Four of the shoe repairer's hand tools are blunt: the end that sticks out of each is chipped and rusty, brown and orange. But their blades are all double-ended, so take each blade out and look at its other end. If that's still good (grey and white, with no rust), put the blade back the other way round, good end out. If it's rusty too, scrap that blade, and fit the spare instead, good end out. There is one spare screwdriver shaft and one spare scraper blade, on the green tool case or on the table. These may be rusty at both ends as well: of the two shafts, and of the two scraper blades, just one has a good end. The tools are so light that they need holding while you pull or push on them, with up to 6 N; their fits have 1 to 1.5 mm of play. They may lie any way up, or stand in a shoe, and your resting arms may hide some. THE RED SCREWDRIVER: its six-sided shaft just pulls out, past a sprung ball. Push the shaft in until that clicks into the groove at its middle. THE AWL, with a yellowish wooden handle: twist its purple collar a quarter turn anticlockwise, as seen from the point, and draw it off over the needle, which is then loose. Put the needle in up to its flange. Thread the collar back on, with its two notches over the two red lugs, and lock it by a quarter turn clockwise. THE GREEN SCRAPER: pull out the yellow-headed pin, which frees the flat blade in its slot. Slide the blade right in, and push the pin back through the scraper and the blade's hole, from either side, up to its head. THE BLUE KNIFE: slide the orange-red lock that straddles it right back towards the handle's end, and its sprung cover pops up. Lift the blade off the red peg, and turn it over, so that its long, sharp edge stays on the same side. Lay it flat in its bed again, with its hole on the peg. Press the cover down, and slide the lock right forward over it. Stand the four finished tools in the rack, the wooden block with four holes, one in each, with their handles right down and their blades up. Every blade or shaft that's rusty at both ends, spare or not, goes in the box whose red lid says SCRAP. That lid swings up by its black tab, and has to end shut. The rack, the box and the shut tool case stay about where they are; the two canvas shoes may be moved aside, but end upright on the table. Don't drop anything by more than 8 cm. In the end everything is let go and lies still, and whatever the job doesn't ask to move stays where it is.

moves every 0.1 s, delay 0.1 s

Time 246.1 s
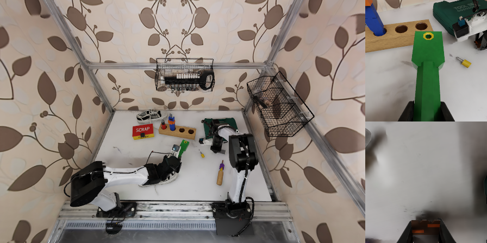C551 R557729367506600499530499595029 L495702344537555575590500456028

R498504494
R498503495
R498501497
R497499499500500502518
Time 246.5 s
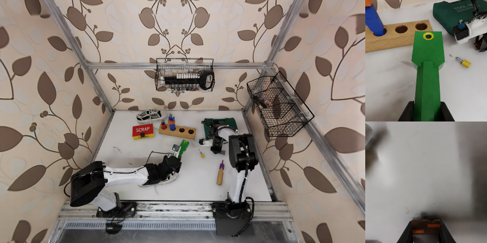C551 R558730366506600499530500596029 L496702344537555575590500456028

R498499499500500502518
R498499499500500501516
hold
hold
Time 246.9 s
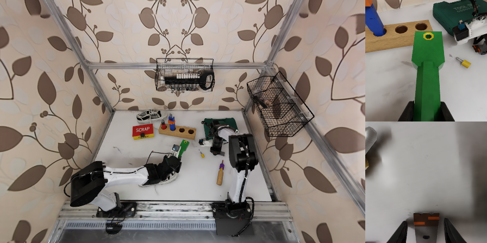C551 R557730365505600498529500596046 L496702344537555575590500456028

hold
R500490501
R500481500
R500473501
R499465503
R505464503503500501509
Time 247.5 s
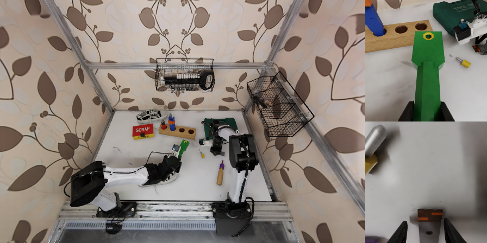C551 R557728365505600497529502596046 L496702344537555575590500456028

R511469499503501502509
R515475495502501502505
R514479496
R510483496500500501500
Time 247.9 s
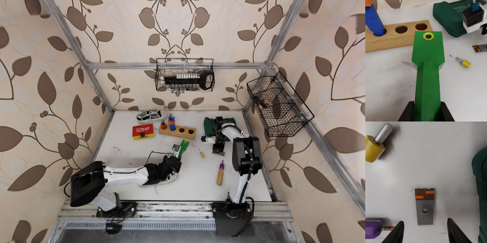C551 R560720365503600500531499595054 L496702344537555575590500456028

R507486496
R507486497501500502500
R508485499
R507484500
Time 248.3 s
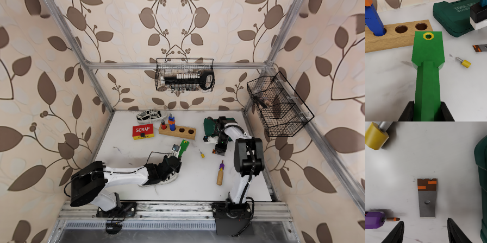C551 R563718363502600498531501595054 L496702344537555575590500456028

R506485499
R503489499
R502490500
R501491501
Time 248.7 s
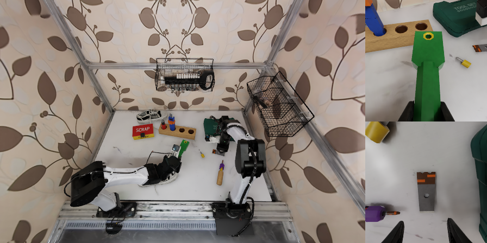C551 R564717363501600499532501595054 L496702344537555575590500456028

R501491502
R501490502
R501490502
R501491503
R501493503
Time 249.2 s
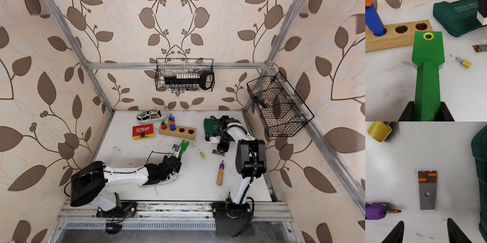C551 R565715363501600499531501595054 L496702344537555575590500456028

R500497502
hold
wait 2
R499516500
R498531501500499500500
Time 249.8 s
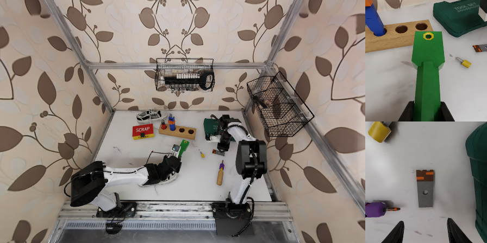C551 R565714363501600500531499595054 L495702344537555575590500456028

R497541500500498500500
R498542499
R498539502
R499536503
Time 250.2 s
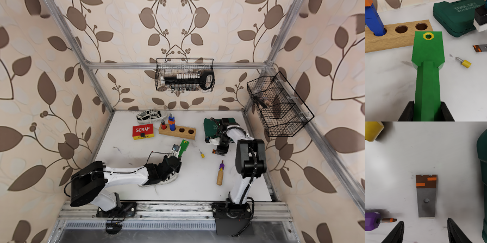C551 R565720363501600501531499595054 L495702344537555575590500456028

R499534502
R499531499
R499527498
R499521497
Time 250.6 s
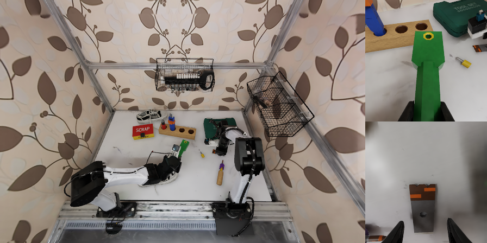C551 R564727364501600503530497595054 L495702344537555575590500456028

R499518497
R499516495497500500500
R499516494496500500500
R500516493496500500500
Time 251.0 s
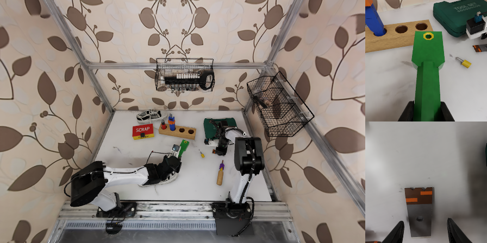C551 R564728365501600504530496595054 L495702344537555575590500456028

R499516493496500500500
R500513493496500500500
R500508496
R500507496498500500460
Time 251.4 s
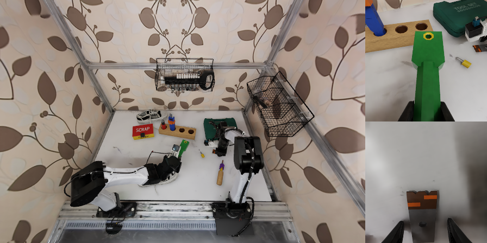C551 R564731364501600502530498595054 L495702344537555575590500456028

R500507497498500500460
R500506499499500500464
R500504501500499500472
R500504502501499500472
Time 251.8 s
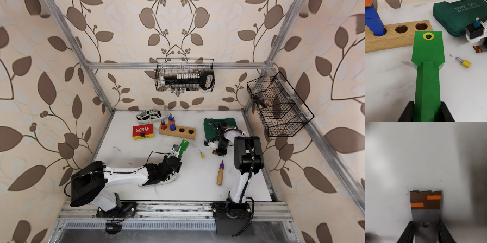C551 R564731363500600500530500595029 L495702344537555575590500456028

R500504501500500499472
R500492501
R500481501
R501469502
R501459503
R501463503
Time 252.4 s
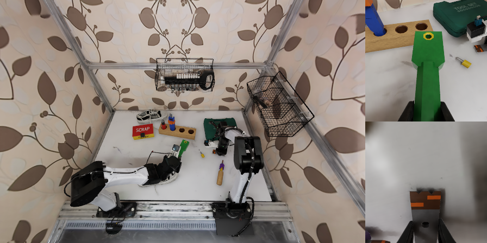C551 R564728363500600498530502595029 L495702344537555575590500456028

R501472500
R501482498
R501487499
R501487501
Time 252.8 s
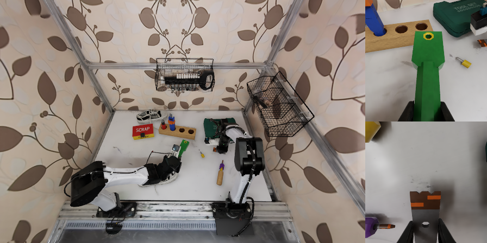C551 R564723363500600498530502595029 L495702344537555575590500456028

R501487502
R501487503503500500490
R501490504503500500490
R501494503
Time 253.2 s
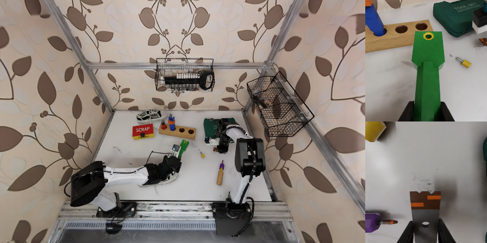C551 R564721363500600499530501595029 L495702344537555575590500456028

hold
hold
R501502500
hold
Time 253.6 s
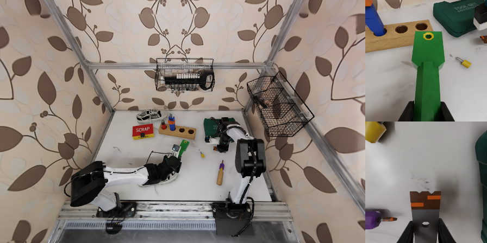C551 R564720363500600500530500595029 L495702344537555575590500456028

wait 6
R488508507501496500490
R476514514501492500490
R476515515501492500490
R482525511500494500490
R493531506
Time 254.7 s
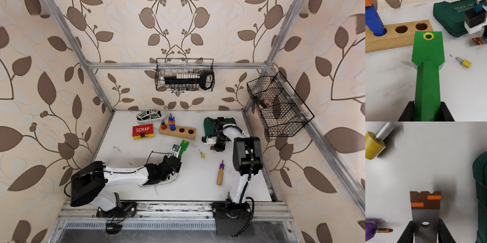C551 R559722366500600501525499597029 L495702344537555575590500456028

R498526503
R498521498
R498513497
R499509497
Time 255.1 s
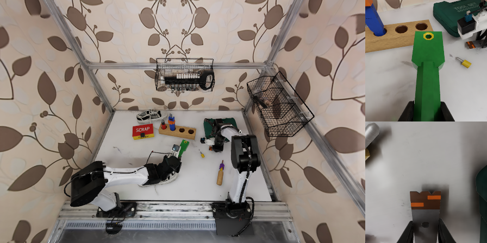C551 R558727368500600502524498597029 L495702344537555575590500456028

R499509496
R499509495
R499508495
R499506495
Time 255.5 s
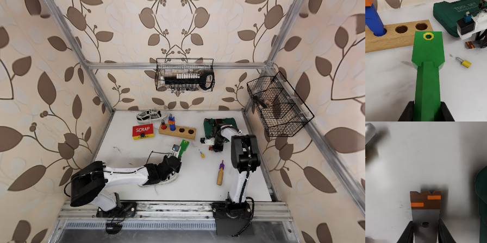C551 R558728368500600502524498597029 L495702344537555575590500456028

R499503497499499500518
R499501499500499500518
R499500500500499500516
hold
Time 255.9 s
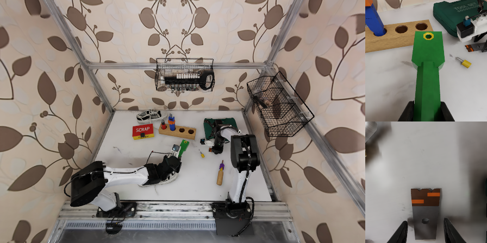C551 R558730367500600501524499597045 L495702344537555575590500456028

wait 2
R500491500
R500483500
R500474500
R500467502
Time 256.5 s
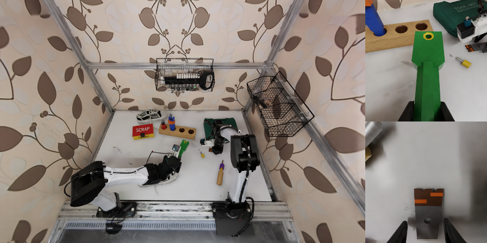C551 R558729366500600499523501597046 L495702344537555575590500456028

R503468502504500507500
R507471500506500515500
R510475499507500521500
R513480497507500525500
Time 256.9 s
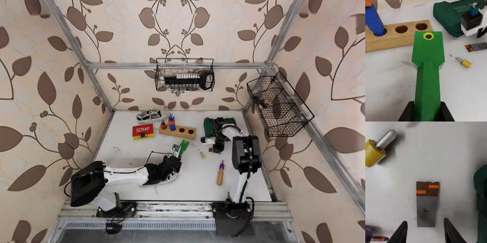C551 R558724367496600501521500598046 L495702344537555575590500456028

R510483498507499526500
R505482500509498528500
R503480501510497528500
R503478501511497528500
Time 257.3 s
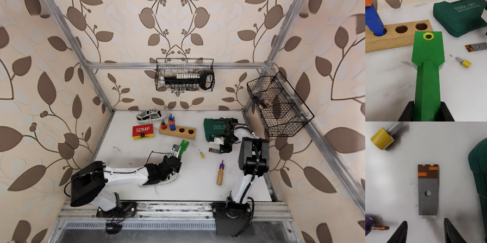C551 R565722365472596504524503597046 L495702344537555575590500456028

R499480502509497521500
R498481499508498520500
R498483498506498520500
R499484497505499520500
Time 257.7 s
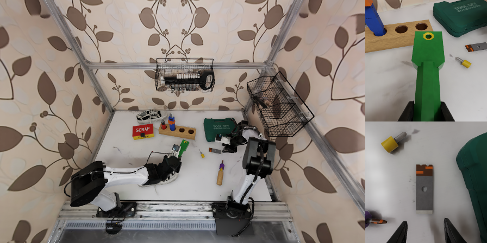C551 R567719365454588511522500597046 L495702344537555575590500456028

R503486497504500520500
R503487498504500519500
R502486499504499519500
R501485501504500517500
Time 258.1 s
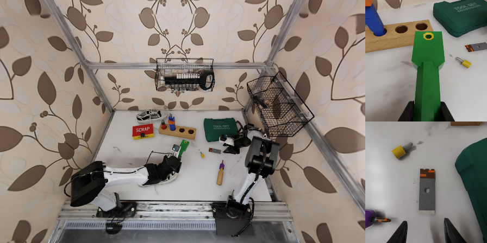C551 R569717364441580513522500598046 L495702344537555575590500456028

R500486502503500513500
R500487502503501509500
R503488502502502506500
R504489503502503505500
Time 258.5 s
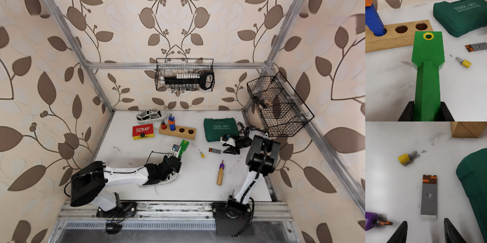C551 R568717364434574512518500598046 L495702344537555575590500456028

R505489503501504505500
R506490503501504504500
R508492504501504502500
R510494504501503500500
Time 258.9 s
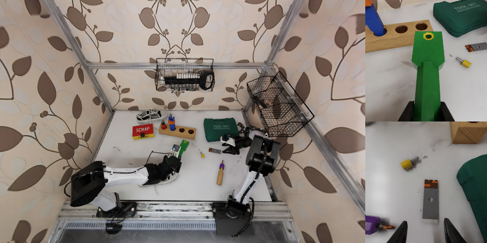C551 R566715363430571512518501598046 L495702344537555575590500456028

R511495505502503499500
R511496506502503499500
R511496506502503499500
R511497506502503498500
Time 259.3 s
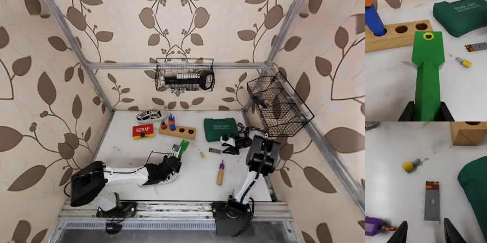C551 R566715363430570511518502598046 L495702344537555575590500456028

R511497506502503498500
R510507508503504498500
R508515509503504498500
R507521509503505498500
R504525506500505499500
R502527501498505500500
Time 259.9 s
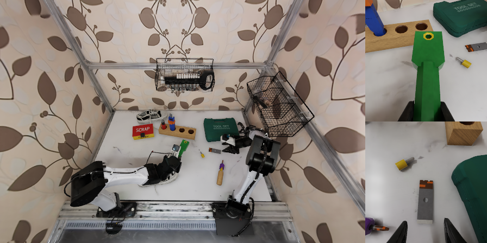C551 R567716365431570515519498598046 L495702344537555575590500456028

R500500500500500500500
R500500500
R498497497
R498498499
